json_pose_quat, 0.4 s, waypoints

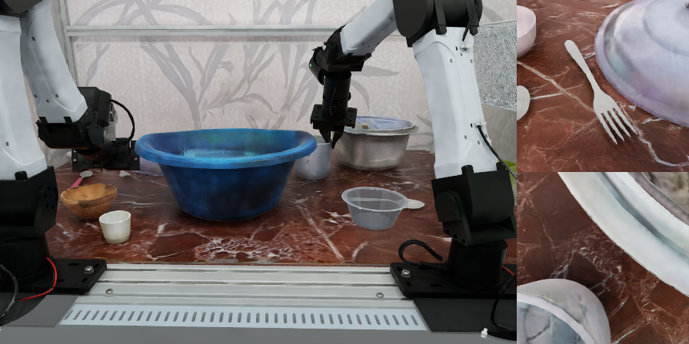R 465 -187 90, 44 -5 -90, -24 -97 -7, 9. L 380 331 62, 87 16 -47, 17 -99 -2, 93. Camera -438 -30 303, 95 3 -31, 3 -100 0
{"right": {"position": [0.465, -0.187, 0.090], "rotation": [0.004, -0.965, 0.127, -0.228], "gripper": 0.009}, "left": {"position": [0.380, 0.331, 0.062], "rotation": [0.052, -0.854, -0.067, -0.514], "gripper": 0.093}}

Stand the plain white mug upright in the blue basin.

{"right": {"position": [0.461, -0.188, 0.102], "rotation": [0.004, -0.966, 0.129, -0.226], "gripper": 0.000}, "left": {"position": [0.376, 0.335, 0.060], "rotation": [0.058, -0.859, -0.095, -0.500], "gripper": 0.054}}
